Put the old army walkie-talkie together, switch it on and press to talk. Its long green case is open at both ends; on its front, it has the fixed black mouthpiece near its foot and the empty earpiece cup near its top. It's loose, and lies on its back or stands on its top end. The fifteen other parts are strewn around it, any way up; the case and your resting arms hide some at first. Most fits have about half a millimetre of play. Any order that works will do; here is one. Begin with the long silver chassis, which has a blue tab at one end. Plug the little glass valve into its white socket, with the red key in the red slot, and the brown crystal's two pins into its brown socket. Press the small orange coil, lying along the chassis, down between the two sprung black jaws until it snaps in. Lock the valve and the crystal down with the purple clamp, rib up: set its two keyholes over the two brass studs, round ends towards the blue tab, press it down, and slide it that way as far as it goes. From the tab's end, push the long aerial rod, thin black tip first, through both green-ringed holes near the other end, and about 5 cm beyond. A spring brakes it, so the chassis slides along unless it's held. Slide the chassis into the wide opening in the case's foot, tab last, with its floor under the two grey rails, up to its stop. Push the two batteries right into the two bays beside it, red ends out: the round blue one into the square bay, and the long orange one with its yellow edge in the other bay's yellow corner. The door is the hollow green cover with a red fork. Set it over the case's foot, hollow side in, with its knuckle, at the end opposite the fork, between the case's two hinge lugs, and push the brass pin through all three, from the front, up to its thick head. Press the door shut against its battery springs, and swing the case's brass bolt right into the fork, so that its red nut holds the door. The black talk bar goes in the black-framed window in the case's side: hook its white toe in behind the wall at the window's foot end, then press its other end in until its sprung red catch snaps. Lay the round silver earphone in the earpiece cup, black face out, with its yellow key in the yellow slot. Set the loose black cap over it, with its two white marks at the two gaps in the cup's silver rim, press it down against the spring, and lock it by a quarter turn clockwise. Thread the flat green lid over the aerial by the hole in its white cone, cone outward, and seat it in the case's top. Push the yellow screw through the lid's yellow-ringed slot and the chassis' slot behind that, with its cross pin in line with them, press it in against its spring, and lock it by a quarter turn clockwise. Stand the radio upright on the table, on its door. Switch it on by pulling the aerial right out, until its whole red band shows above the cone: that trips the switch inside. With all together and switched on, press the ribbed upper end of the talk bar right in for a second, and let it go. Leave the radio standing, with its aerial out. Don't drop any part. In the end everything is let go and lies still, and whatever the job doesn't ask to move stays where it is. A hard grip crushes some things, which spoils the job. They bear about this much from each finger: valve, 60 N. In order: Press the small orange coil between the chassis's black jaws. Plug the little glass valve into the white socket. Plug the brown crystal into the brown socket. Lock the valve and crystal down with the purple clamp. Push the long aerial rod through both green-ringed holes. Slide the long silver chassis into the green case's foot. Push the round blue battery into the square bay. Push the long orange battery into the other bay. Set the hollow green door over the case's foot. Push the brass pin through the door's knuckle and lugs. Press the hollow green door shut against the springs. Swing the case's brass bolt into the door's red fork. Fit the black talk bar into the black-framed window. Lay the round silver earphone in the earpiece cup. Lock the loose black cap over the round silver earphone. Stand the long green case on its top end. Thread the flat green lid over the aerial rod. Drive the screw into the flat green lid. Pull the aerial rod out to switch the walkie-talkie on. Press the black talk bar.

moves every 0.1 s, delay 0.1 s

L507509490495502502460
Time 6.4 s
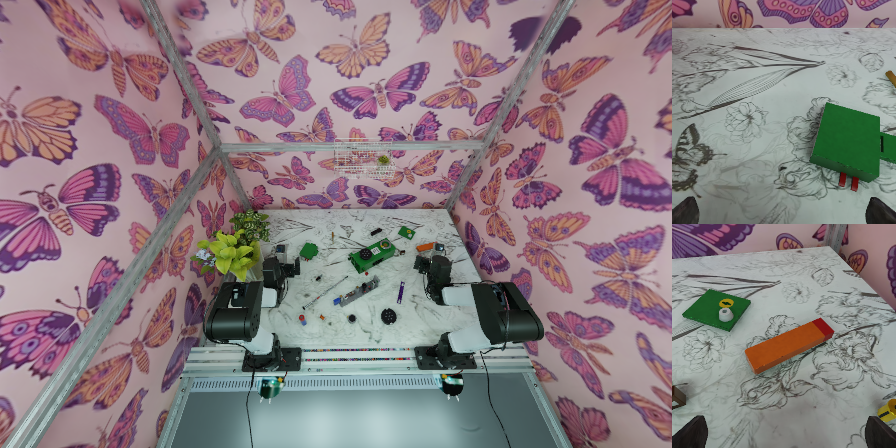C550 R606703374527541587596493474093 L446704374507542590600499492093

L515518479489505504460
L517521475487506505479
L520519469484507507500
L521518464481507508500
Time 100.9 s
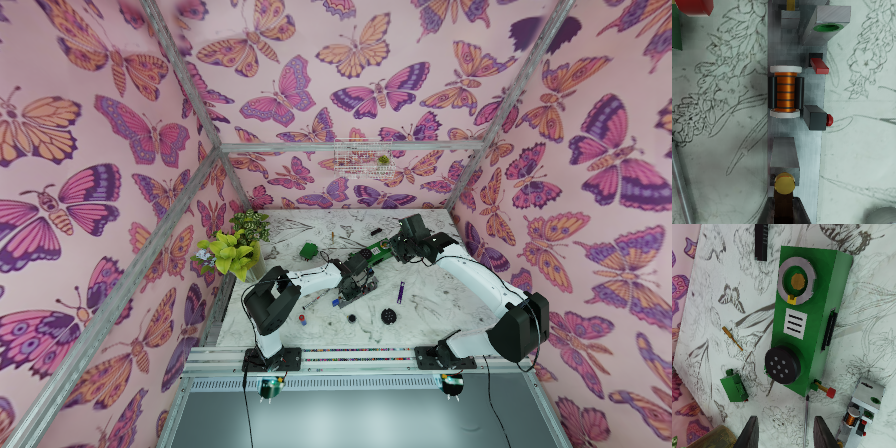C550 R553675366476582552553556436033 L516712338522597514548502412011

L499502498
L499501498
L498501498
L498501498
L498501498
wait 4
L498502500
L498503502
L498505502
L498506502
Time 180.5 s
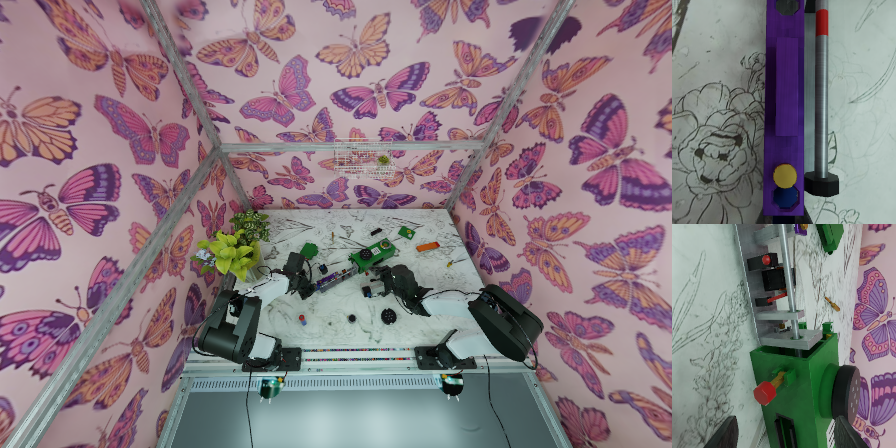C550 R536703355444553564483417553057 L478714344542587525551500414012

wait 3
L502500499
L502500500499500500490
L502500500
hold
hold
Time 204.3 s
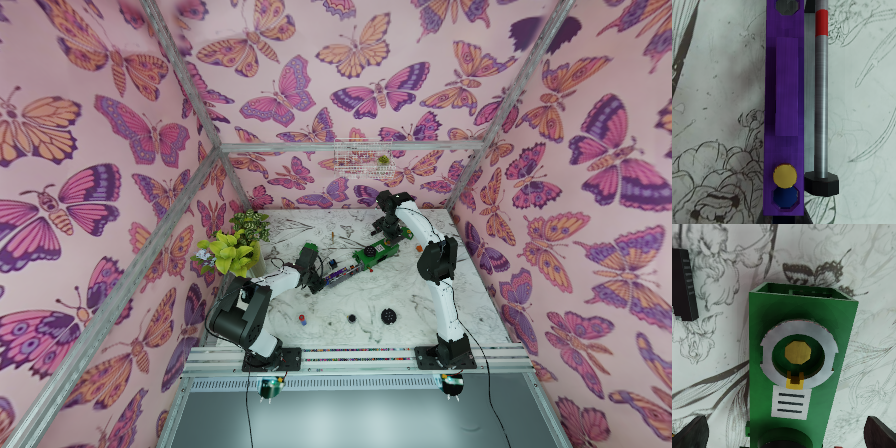C550 R557696392502600506558504419091 L487714349542587525551500414012

R505514499495507501500
R505511499495505500500
R505508498496503500500
R505506497496502499500
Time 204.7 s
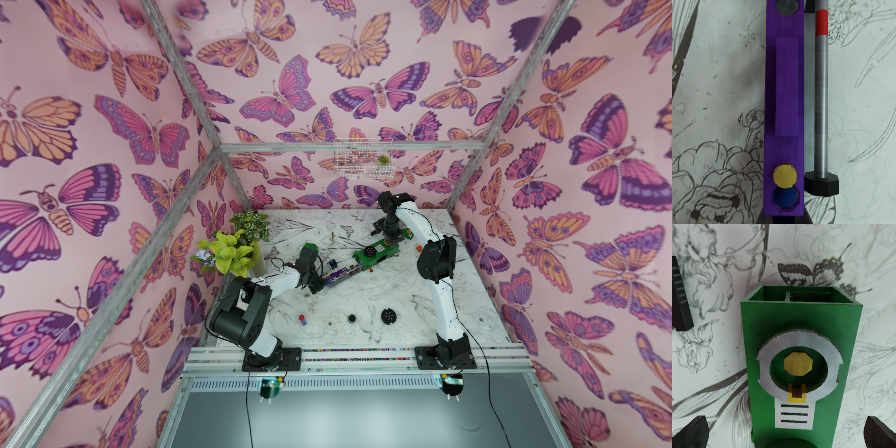C550 R557698392500600504554504416091 L487714349542587525551500414012

R505504496496501499500
R505504496497501498500
R506504496497501498500
R506504495497501498500
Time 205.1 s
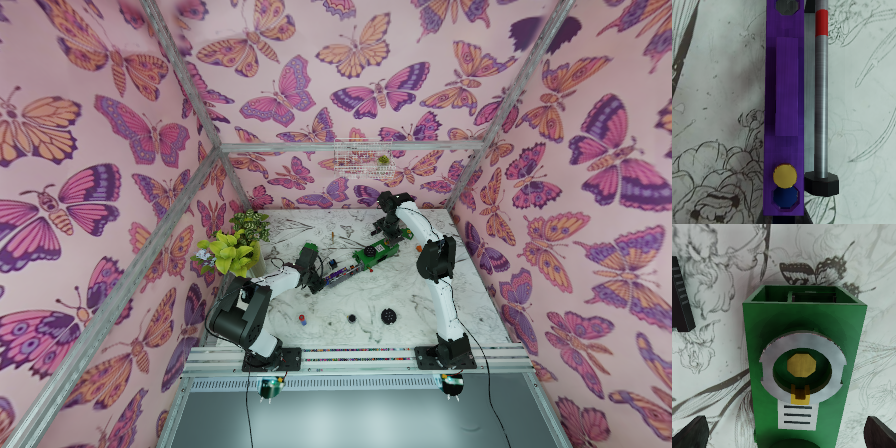C550 R557698393499600504553504415091 L487714349542587525551500414012

R505504495497500498500
R504504496497500498500
R502503497
R501501499
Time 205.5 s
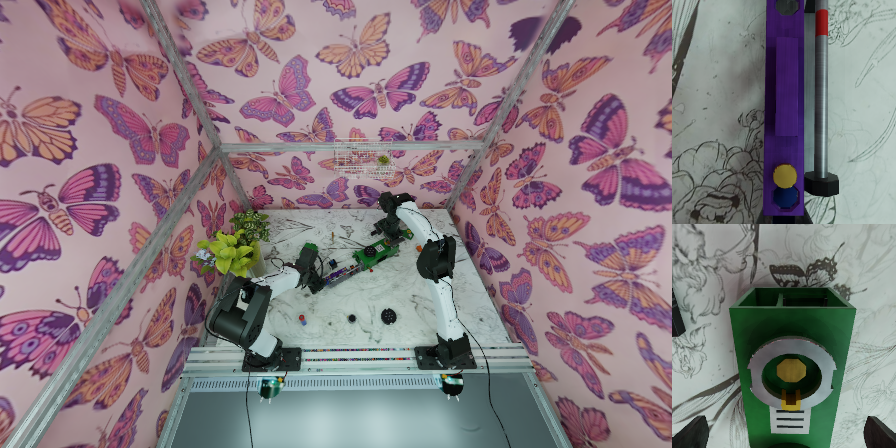C550 R558700391501600500553500415091 L487714349542587525551500414012

R501498501
R500496502
R500496502
R500497502
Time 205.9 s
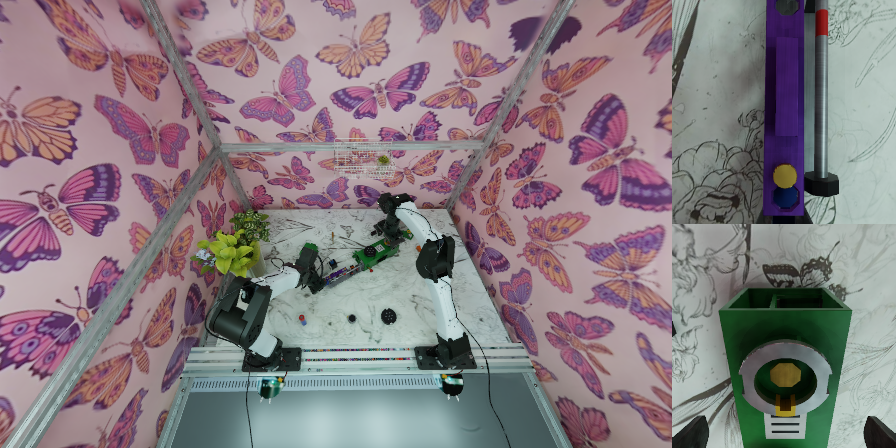C550 R558700391501600500553499415091 L487714349542587525551500414012

R500497501
hold
hold
R500509500
R500516500
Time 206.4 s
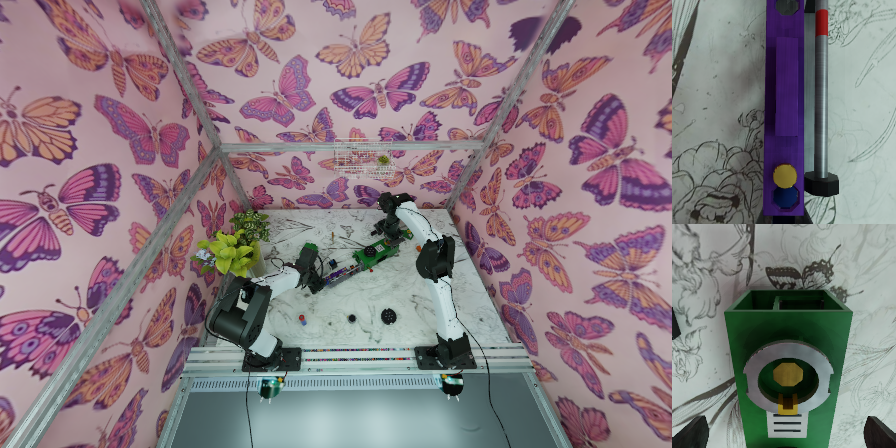C550 R558700392502600501553500415091 L487714349542587525551500414012

R501517500
R499512503503500501500
R498506506505500502500
R499504506505500502500
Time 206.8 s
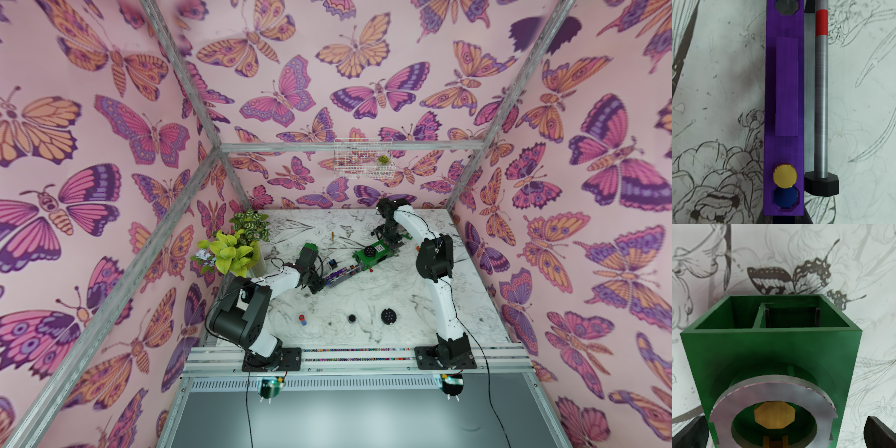C550 R559709390503600496553495415091 L487714349542587525551500414012

R499498506505500502500
R498495507506500502500
R499496506505500502500
R499497504504500501500
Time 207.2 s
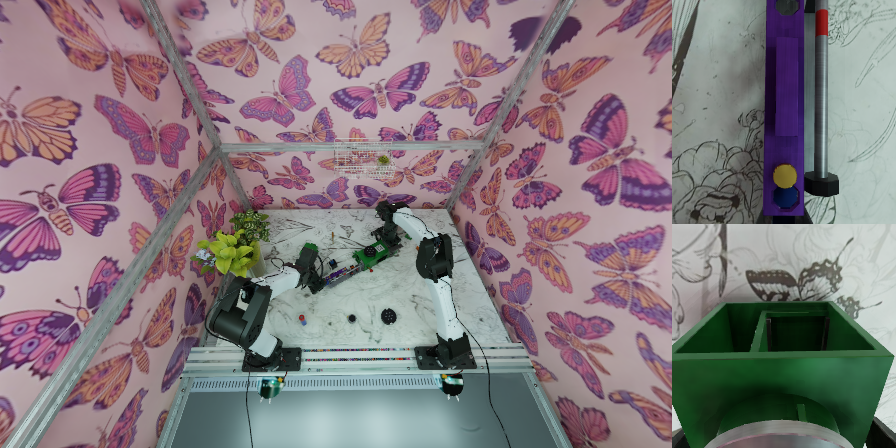C550 R559712390503600497553496415091 L487714349542587525551500414012

R500497504504500501500
R500496503504500501500
R500495502504500501500
R499492503504500502500
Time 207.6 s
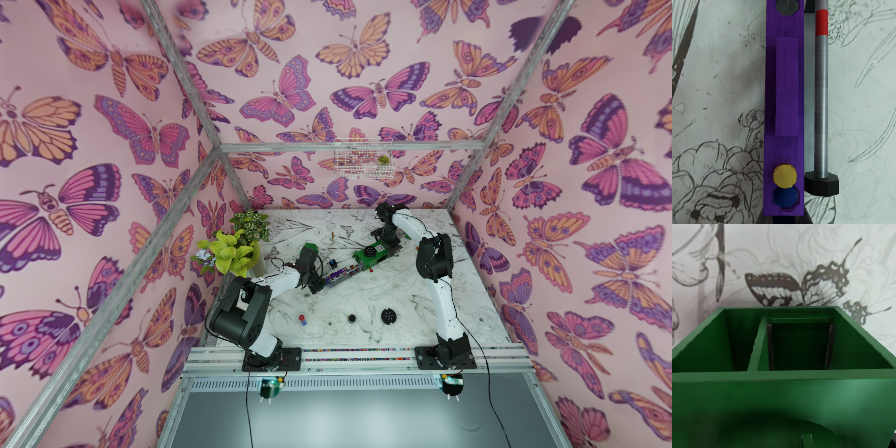C550 R559714390503600497553496415091 L487714349542587525551500414012

R499489504504500502500
R499487504504500502500
R499487503504500502500
R499488503503500502500
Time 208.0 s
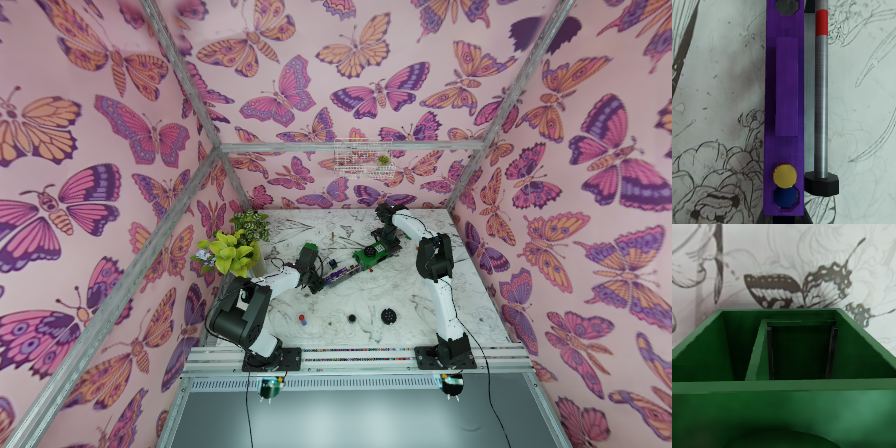C550 R559713391503600499553498415091 L487714349542587525551500414012

R500492502
hold
R500502500
R499502499
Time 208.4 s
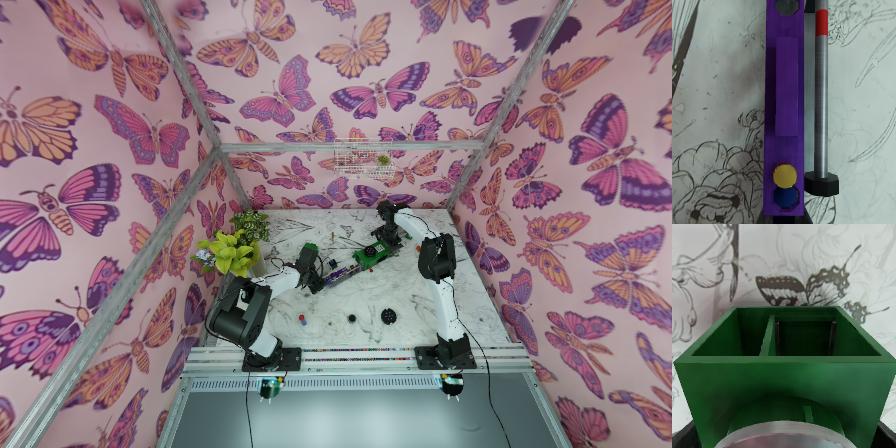C550 R559711392502600501552500415091 L487714349542587525551500414012

R498502499
R498502499
R498502499
R499502499
R499502499
R499502499
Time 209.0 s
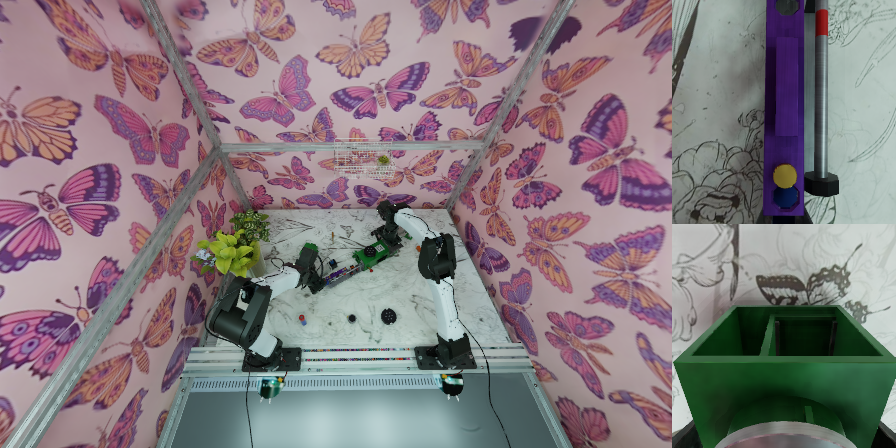C550 R559711391501600501553500415091 L487714349542587525551500414012

R499502499
R499502499500499499460
R498502498499499499460
R498502498499499499460
R500502498499500499460
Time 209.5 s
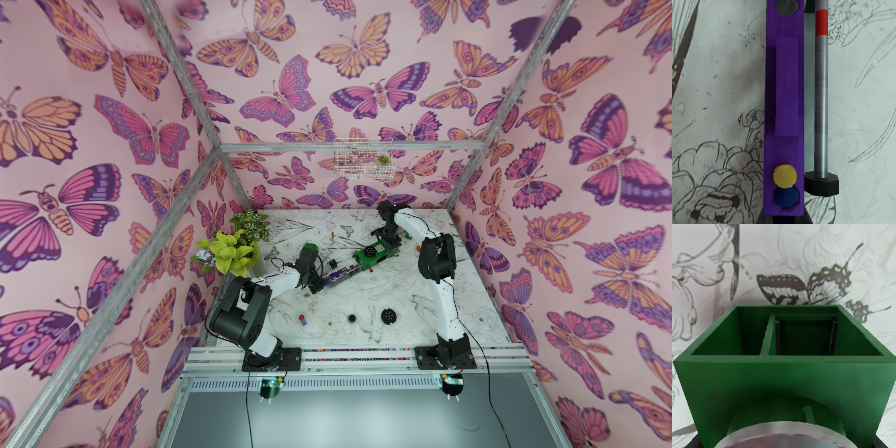C550 R559711392501600501553500415072 L487714349542587525551500414012

R500502498499500499460
R500502498499500499460
R500502498
R500502498
R500502499
R500502499
R500502499
R500501499
R500501499
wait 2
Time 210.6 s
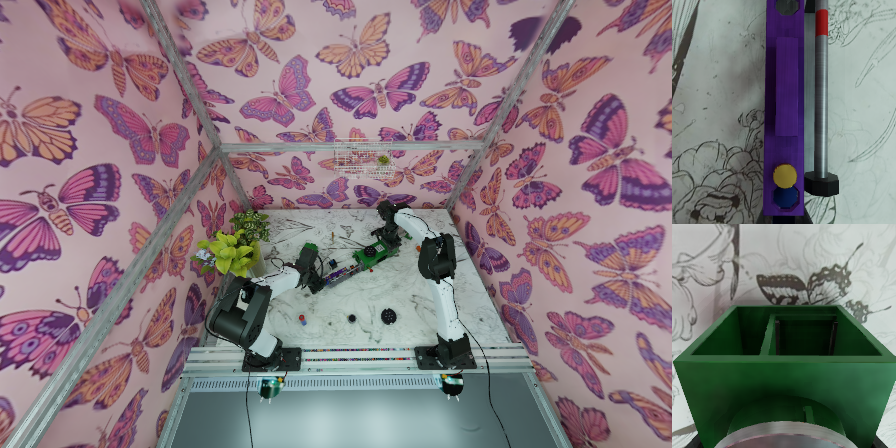C550 R559711392501600501553500415072 L487714349542587525551500414012

L503500501499500500504
R501501499 L506499503
R501501499 L509499505499499501500
R501501499 L512499506
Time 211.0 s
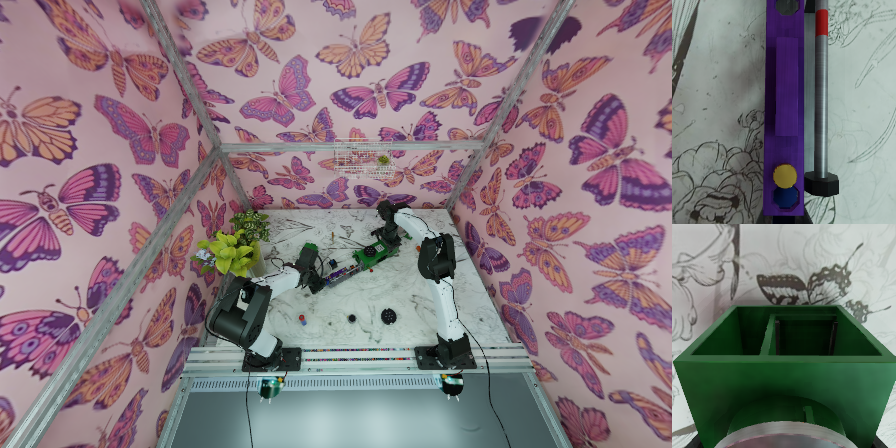C550 R559711392501600501553500415072 L488714350542588525551500414012

R501501499 L513499507
R500501499 L512499508
R501501499 L513498509
R501501499 L513498509
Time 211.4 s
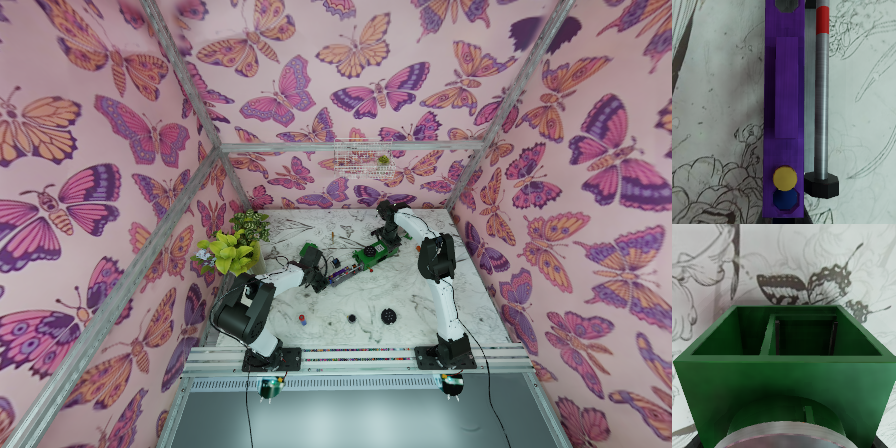C550 R559711392501600501553500415072 L490715351540588524552500414012

R501501499 L514497510
R500501499 L514497510
R500501499 L515497511
R500501499 L516497511
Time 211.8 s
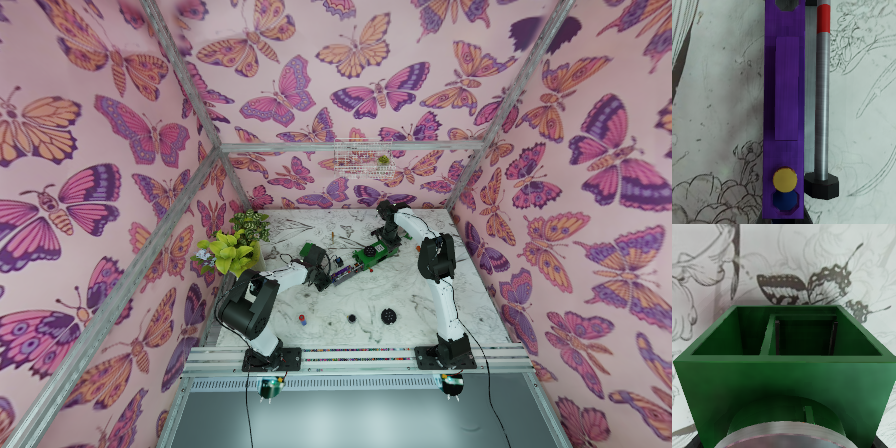C550 R559711392501600501553500415072 L493715352540589524552500415012

R501501499 L516497511
R500501499 L517496511
R501502499 L517496511
R500501499 L517496511501500497500
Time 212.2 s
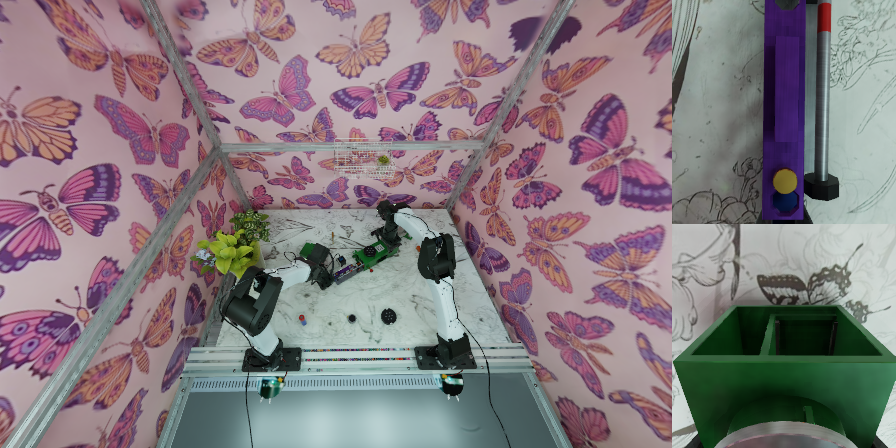C550 R559711392501600501553500415072 L495715354538589523552500414012

R500501499 L516496511501500497500
R501501499 L517496511501500496500
R500501499 L518496511501500496500
R500501499 L518496511502500496500
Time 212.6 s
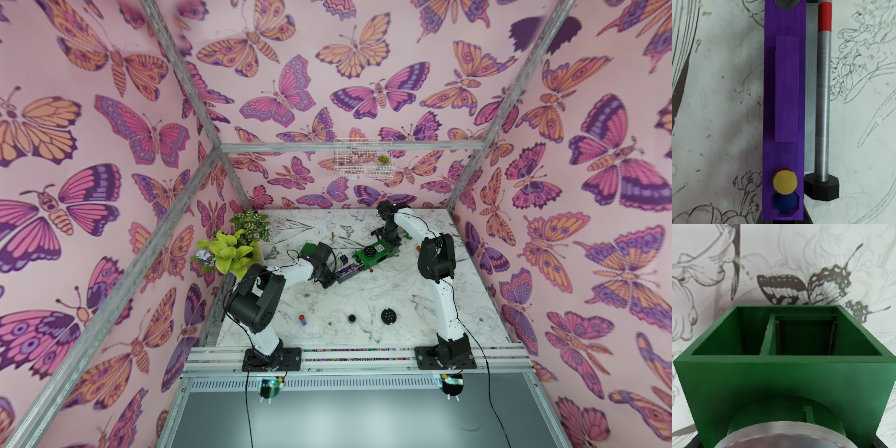C550 R559711392501600501553500415072 L497715355538590523552500414012

L516496511502500496500
L514496509502500496500
L513496509502500496500
L512496509502500496500
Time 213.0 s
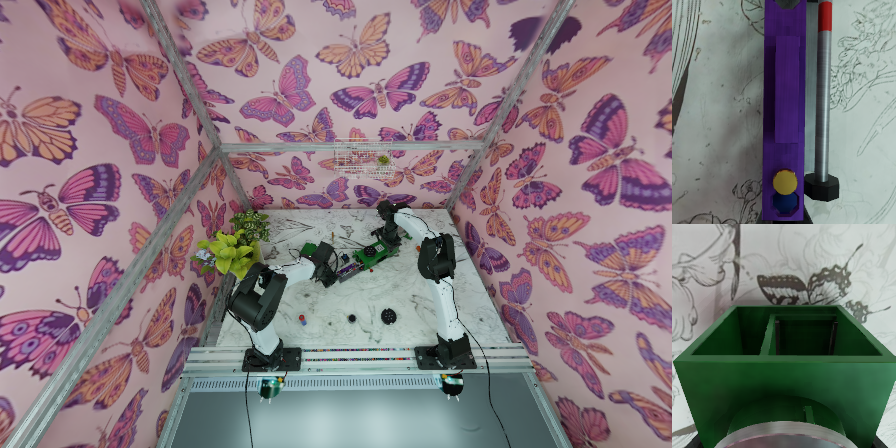C550 R559711392501600501553500415072 L498715355538590523552500414012

L512496509502500496500
L512496508502500496500
L512496508502500496500
L511497508502500496500
L510497507502500496500
